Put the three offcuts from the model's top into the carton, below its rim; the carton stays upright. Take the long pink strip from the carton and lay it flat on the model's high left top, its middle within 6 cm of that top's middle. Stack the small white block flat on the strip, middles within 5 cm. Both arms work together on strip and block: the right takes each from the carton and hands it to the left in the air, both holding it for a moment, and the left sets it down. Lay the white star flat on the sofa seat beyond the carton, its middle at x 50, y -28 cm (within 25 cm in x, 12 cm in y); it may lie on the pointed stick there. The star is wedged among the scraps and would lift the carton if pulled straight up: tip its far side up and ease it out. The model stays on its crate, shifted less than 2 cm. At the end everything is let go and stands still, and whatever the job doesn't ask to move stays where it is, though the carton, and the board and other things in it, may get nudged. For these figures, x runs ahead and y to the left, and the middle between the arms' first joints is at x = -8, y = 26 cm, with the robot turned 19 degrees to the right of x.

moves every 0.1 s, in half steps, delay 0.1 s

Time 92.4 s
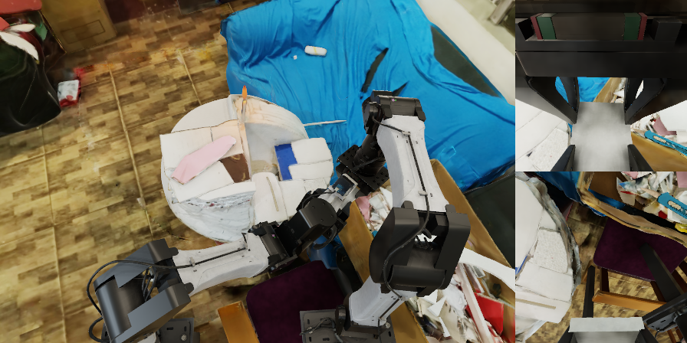C563 R551681330486598486569499427043 L548681326564543564570500429041

L503500497
L503500497
L503500497
L503500497
L503500497
L503500497
L503500497
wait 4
R500500500500500500531
R500498500500500500531
R500498500500500500527
hold
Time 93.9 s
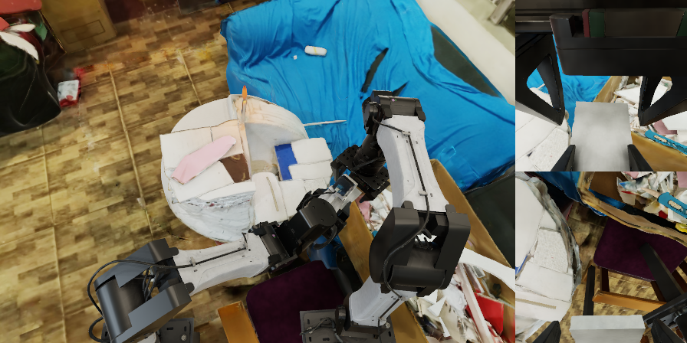C563 R551681330486598486569500427072 L548681326564543564570501429041

R509494502498498500500 L489498490
R518488506496494501500 L479498482
R540478527500486500500 L449500461498500500490
R560480545500480500500 L424500440497502503490
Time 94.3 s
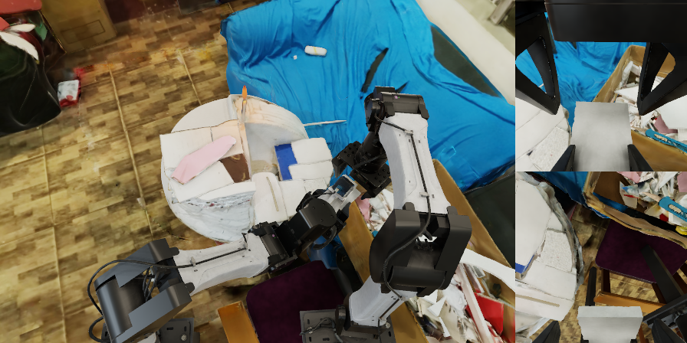C563 R552679331486598489569501428073 L548682325564543564570501429041

R575506546508458498500 L406464445495506505490
R579528536517440496500 L406432461495508505490
R582546517525420494500 L394412487497510505490
R588552516533408492500 L376420505496510509490
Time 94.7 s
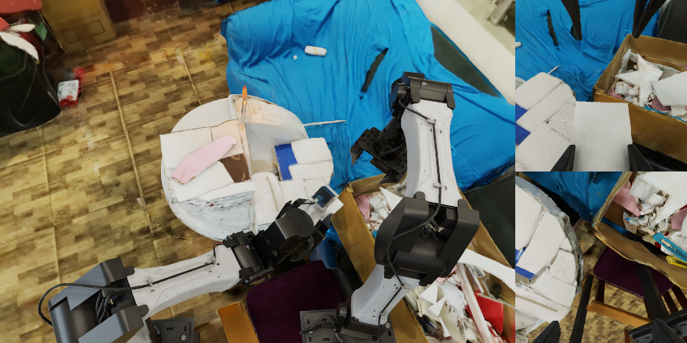C563 R563676339486599496580508441073 L535676318565546561568502426041

R591548511541400490500 L357452522495510512490
R592540513547396491500 L352476528493512514490
R589538511550392492500 L350498528493516514490
R583540513548390493500 L352512526493518512490
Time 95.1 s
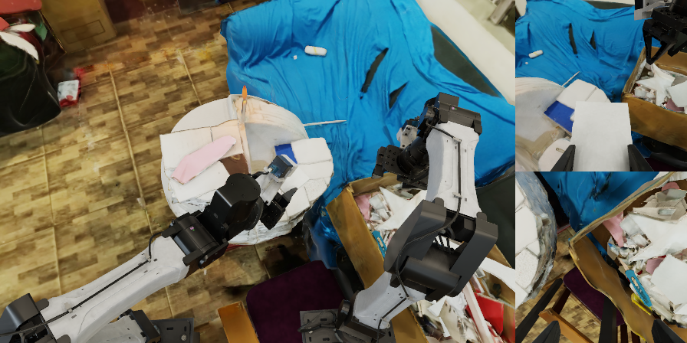C563 R578683336488599506597513479073 L513662327563545563569504428041

R581544511548390495500 L352516526493516512490
R577544510548390495500 L356512527494516510490
R574548509546390495500 L371502527496514507490
R572560507542392496500 L386486530501512504490
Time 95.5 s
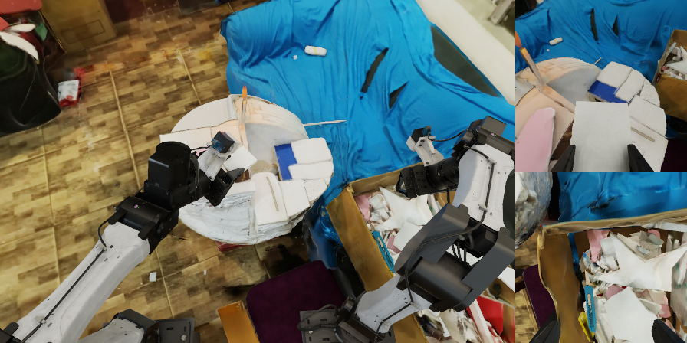C563 R593687335484597521596510528073 L484663338559551563571505429041

R564574509534410496500 L420484528506510501490
R559574514530428497500 L442500522504508501490
R537578518524454496500 L471528507502508500490
R521586518516474498500 L488542503501506498490
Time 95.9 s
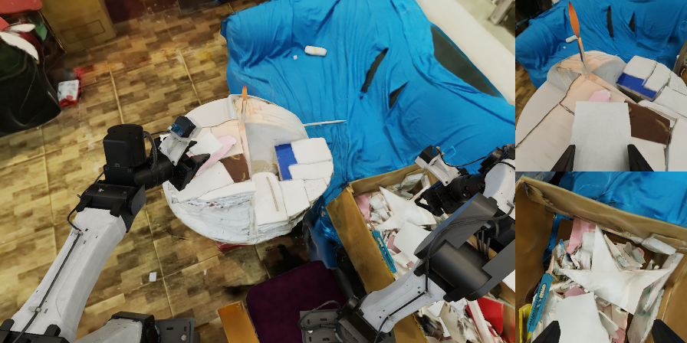C563 R605696334477594526580503560073 L469662345557550565572508431041

R498580509507486504500 L497546495499504496490
R485574497498494511500 L501554487495504497490
R485554496498496511500 L499536488
R485538497498498509500 L500518490
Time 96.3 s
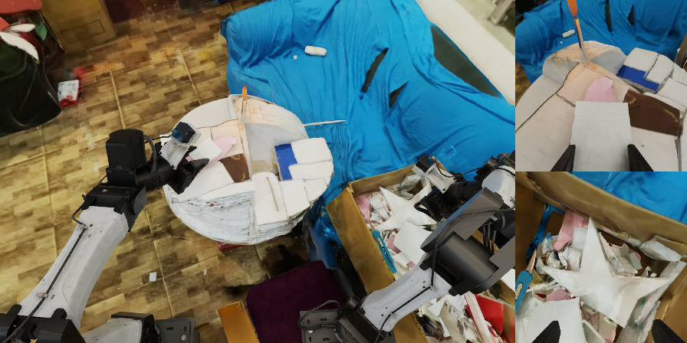C563 R608705336477593529574498567073 L467668345558552563570507429041

R487530499500498508500 L500508492
R487528497500498508500 L500508492
R486528495498498511500 L500508492
R485528496498498511500 L500510490
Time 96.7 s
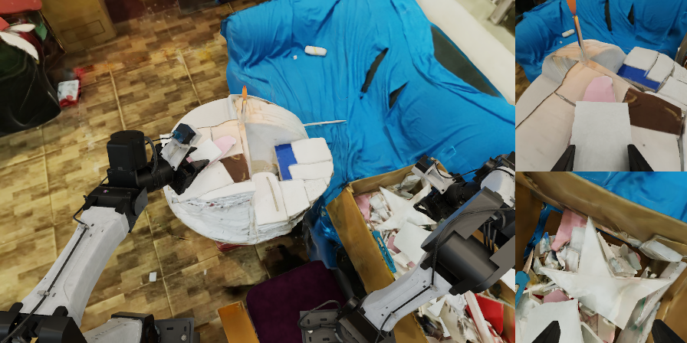C563 R608706336477593529574497567073 L467669345558552563570508429041

R485526496498498511500 L500510490
R485528496498498511500 L500510490
R485528496498498511500 L500510490
R485528496498498511500 L500510490
R485528496498498509500 L500510490
R485528496496498509500 L500508492
R486524495496498509500 L501502494
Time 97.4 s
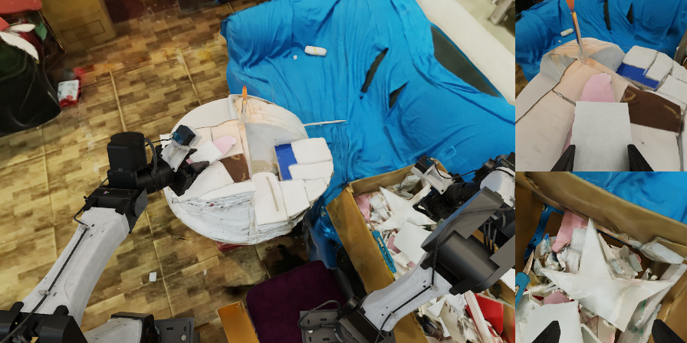C563 R607707336476593529574498568073 L467671345559552562570506429041

R489520497498498507500 L501496496
R491518496498500507500 L500496498
R489518497498500507500 L500496498
R491516496498500507500 L500496498
R491516496498500507500 L500496498
R491516496498500507500 L500496498
R491516496498500507500
R491516496498500507500 L500496498
R491516496499500506500
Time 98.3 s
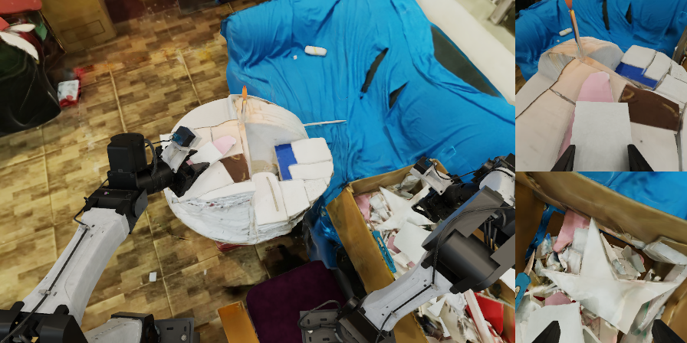C563 R607708336475592529574499568073 L467671344559552562570506428041

R491512496
R493506498
L500496498
L500496498
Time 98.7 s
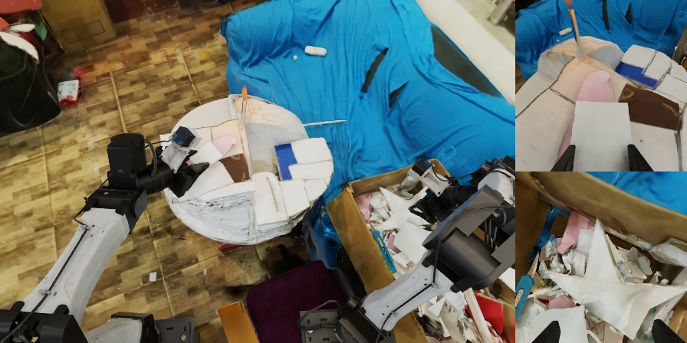C563 R606709335473592528574501568073 L467671344559552562570506428041

L500496498
hold
hold
hold
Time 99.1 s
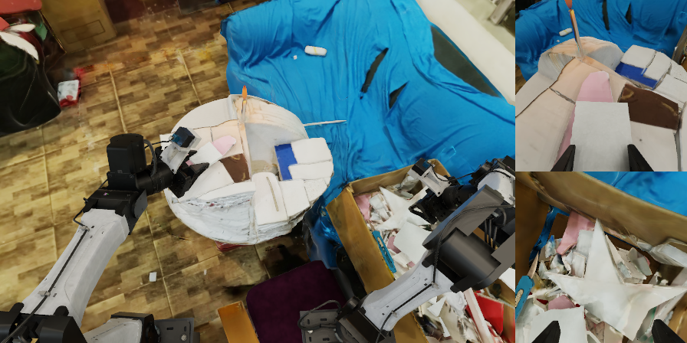C563 R606710335472592528573501568073 L467671344559552562570506428041

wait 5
R511506518508500492500 L501506504502498501490
R519512535518502481500 L502512508
R509528547530502472500 L501520506
R496534559539502466500 L501522504499498502490
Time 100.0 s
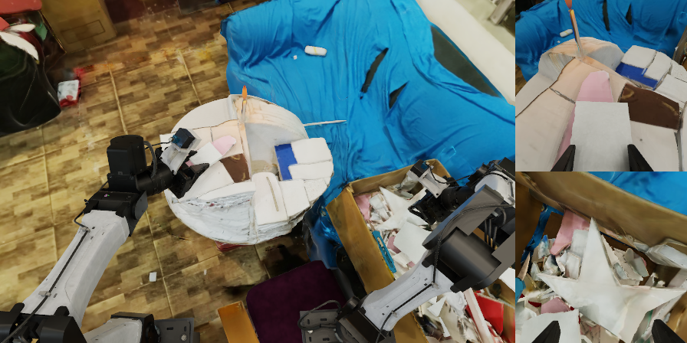C563 R606713336475592531573497568073 L467672344559551563570507429041

R484528560539502466500 L501520504
R488516562541502465500 L501516504
R503504555532504472500 L501512506
R510500541524504480500 L501514504
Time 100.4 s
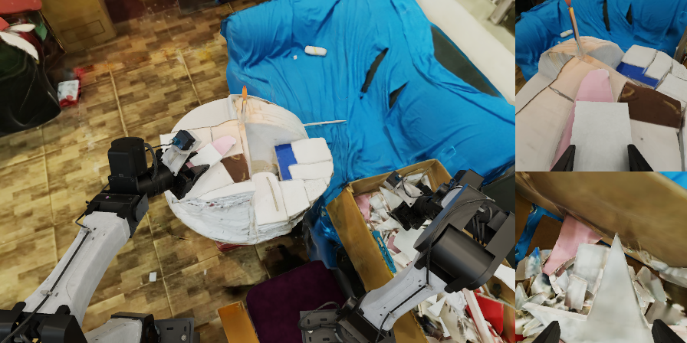C563 R597724338482590539571484569073 L467672344559550563570507429041

R519496537519506483500 L501514504
R517502529514506488500 L499514504
R512512524508504492500 L499514504
R509520520505504495500 L501514504
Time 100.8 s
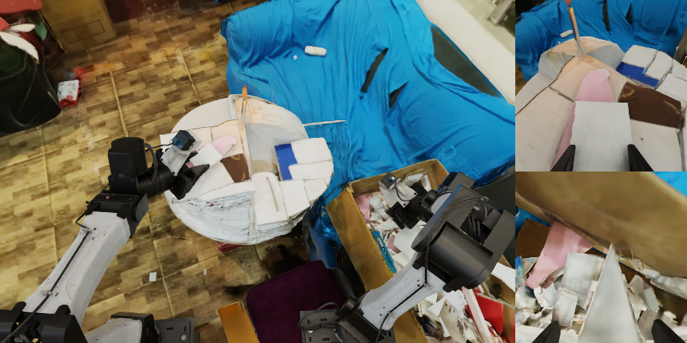C563 R597726341487588546570476567073 L467673344559550563570507429041

R503526514 L501514504
R500526508500504498500 L501514504
R504514507 L499514504
R507506511 L501514504
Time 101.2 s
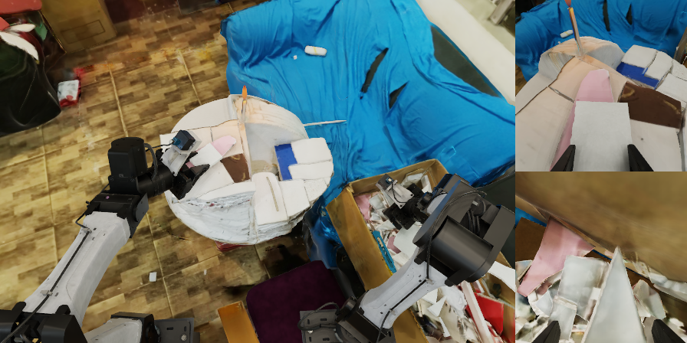C563 R597730342487588546570476567073 L467672344559550563570507429041

R509500510 L501514504
R508500508 L501514504
R508500508 L499514504
R508500506 L499514504
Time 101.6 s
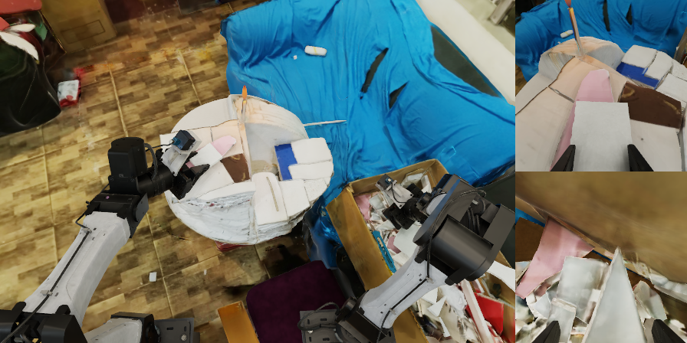C563 R597731342487588546570475567073 L467672344559550563570507429041

R508500506 L499514504
R508500506 L499514504
R506500507 L499514504
R506500507 L499514504
R506500507 L499514504
R507500504 L501512504
R507500504 L500508502
R507500504 L502504500
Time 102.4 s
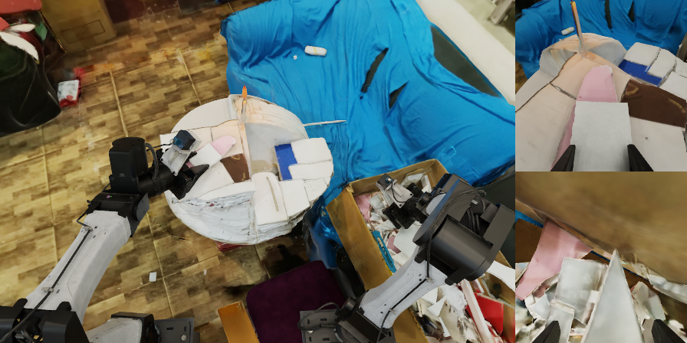C563 R597730343487587547570475567073 L466674345558552563571507429041

R507500504
R507500504
R507500504
R505500505
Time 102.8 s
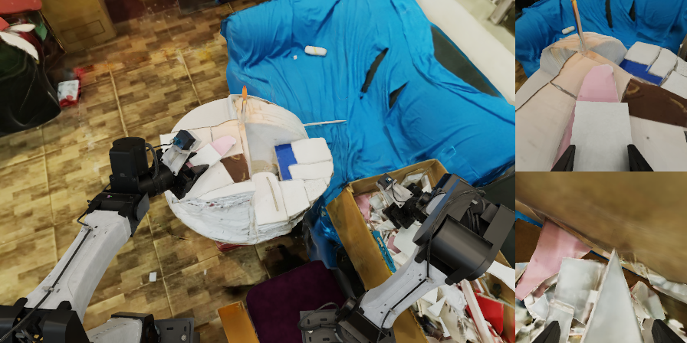C563 R597730343487588547571475566073 L466674345558552563571507430041

R505500503
R505500503
R505498503
R503498503
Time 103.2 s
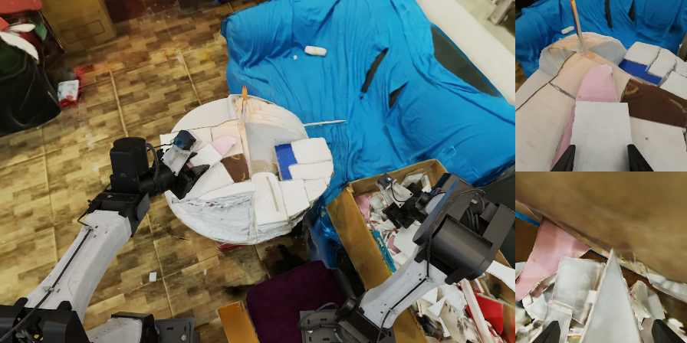C563 R597731343488588546571475566073 L467674345558552563571507429041

R503498503
R503498503
R503498503
R503498503
R503498503
R502498501
R503496503500500500460 L500500500500500500524
R502496501500500500460 L500500500500500500524
R502496501500500500460 L500500500500500500522
R500500498500500500460
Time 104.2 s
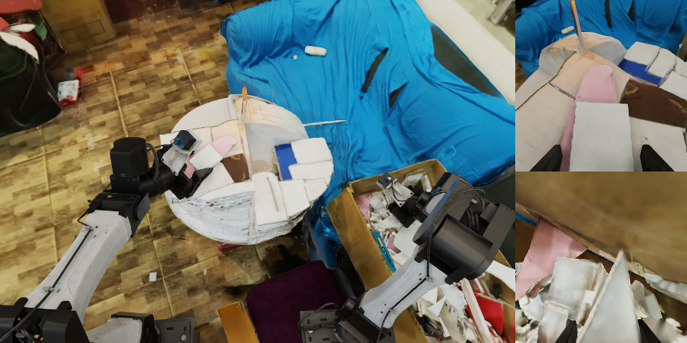C563 R598731343489588547571474566046 L467674345558552563571507429063

R500500498500500500460 L500494490496500499500
R500500498500500500460 L497488480490502500500
R498486511513498501490 L485460464489504498500
R499474521527496500490 L474422453494506499500
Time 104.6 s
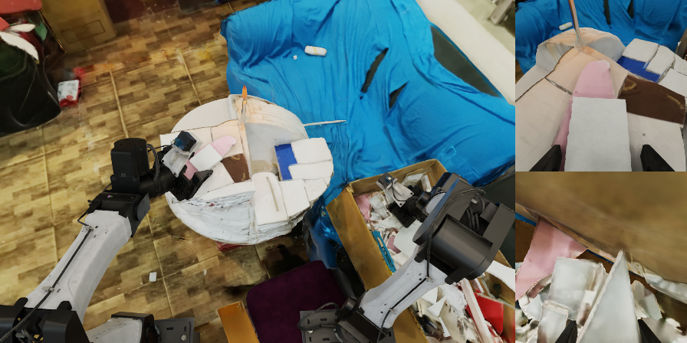C563 R598731343489588547571474566046 L467676343558555561571504429064

R495464524537494501490 L458394446503506497500
R493454522544494504490 L447390443510506498500
R494448516545494506490 L456418453510504498500
R493442514543496506490 L467442467508504498500
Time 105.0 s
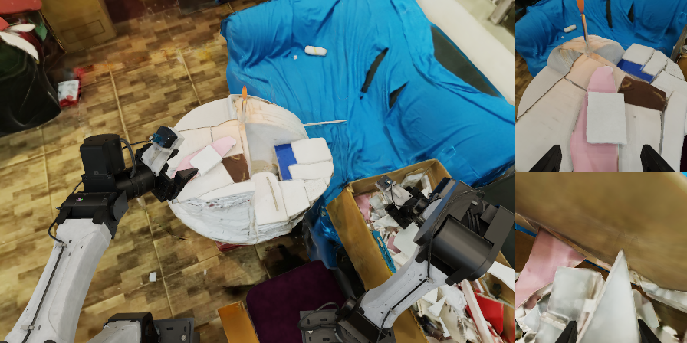C563 R596730344487582556571468563046 L459662338557553563572505431064

R487430507529498507490 L489464478504504499500
R486418501517502510490 L497470486504504499500
R490392500503514514490 L502468489506506499500
R486380495490526519490 L500466492508506498500
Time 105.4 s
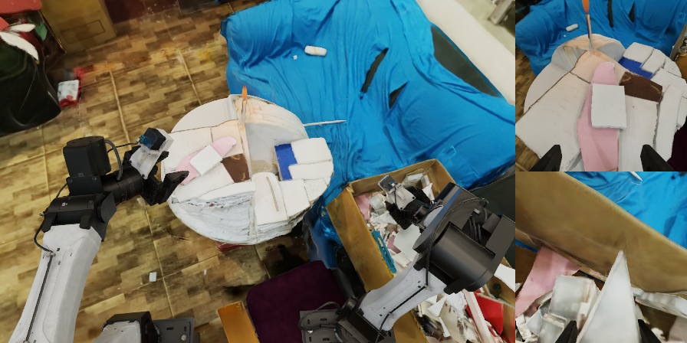C563 R595723345486575565572463559046 L456661335556554562572504431064

R489360505481542523490 L501464494510506498500
R493348514475554525490 L501466494510504498500
R491368539475560525490 L499466496510504500500
R490398554473564525490 L499468496508504500500
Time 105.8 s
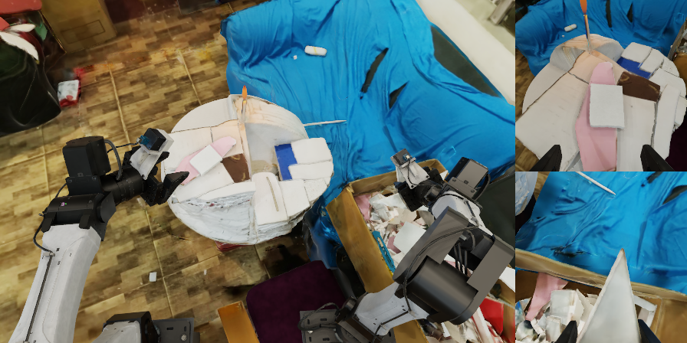C563 R595700350492576564583470546046 L456661335557554562572504430064

R480454579470566528490 L499466496508504500500
R475496601466568529490 L499466496508502498500
R470530614462568530490 L499468496510502498500
R469542617458570531490 L499470496508502498500
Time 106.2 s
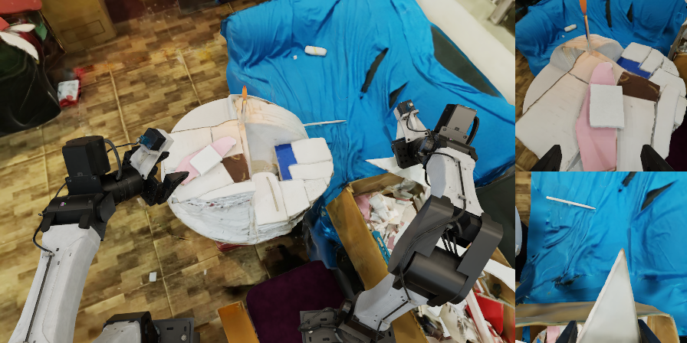C563 R590689369499582557595483526046 L456660335557554562571504430064

R472532620465566525490 L499468496508502498500
R476524623470562522490 L499468496510502500500
R482540613483550516490 L499470496508502500500
R490560603493538512490 L499470496508502498500
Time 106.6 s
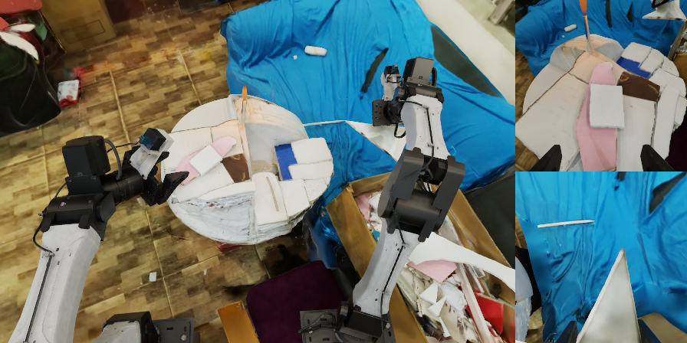C563 R584694396502589546600497501046 L456660335557554562571504430064

R496602569498524507490 L499468496508502498500
R505624554502516501490 L499468496508502498500
R505650530502508500490 L499470496508502498500
R507658527507504496490 L499468496510502500500
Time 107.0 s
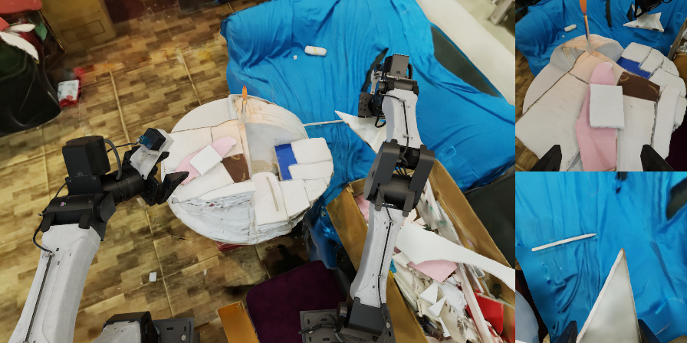C563 R581711407503590543600502490046 L456660335557554562571504430064

R503660520505502497490 L499468496510504500500
R503654520505502497490 L499468496510502498500
R503622520505502497490 L499468496508502498500
R504596516505502497490 L499470496508502498500
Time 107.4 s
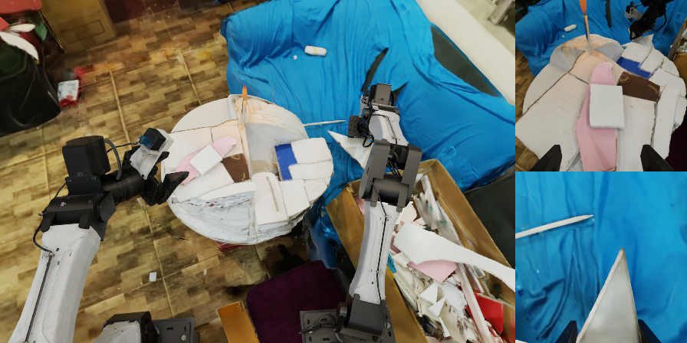C563 R580736407502592540599502489046 L456660335557554562571504430064

R506568515507500496490 L499468496508502498500
R507552519509500496490 L499470496508502498500
R507538519507500496490 L499468496510502500500
R506532515505500497490 L499468496510502500500
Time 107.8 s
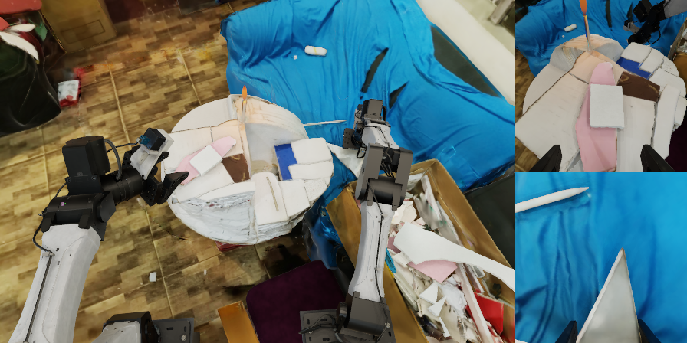C563 R580753406502593538599502489046 L456660335557554562571504430064

R506514515505500497490 L499470496508502498500
R507502513505500497490 L499470496508502498500
R507500513505500497490 L499470496508502498500
R507500513505500497490 L499470496508502498500
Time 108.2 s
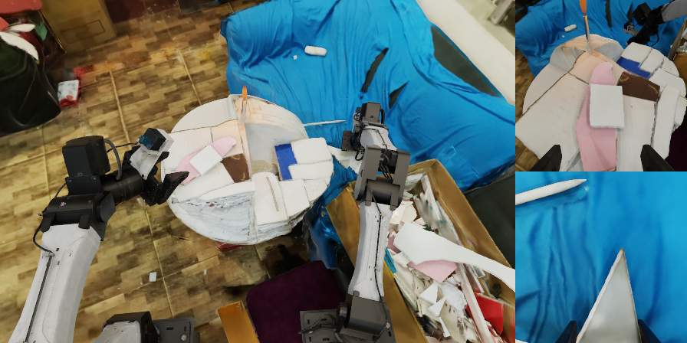C563 R580756406502593538599502489046 L456660335557554562571504430064

R507500513505500497490 L499470496508502498500
R507500511505500497490 L499470496508502498500
R507500511505500497490 L499476496508502498500
R507500511505500497490 L501488498
R507500511505500497490
